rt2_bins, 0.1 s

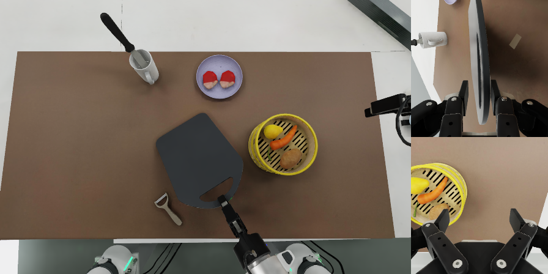R 568 -446 307, -1 -1 -100, 1 -100 1, 88. L 332 -47 208, 67 40 -63, -55 -30 -78, 30. Camera 459 6 746, 12 0 -99, -1 -100 0

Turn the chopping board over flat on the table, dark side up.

0 128 128 128 128 128 128 0 123 125 118 127 129 128 169
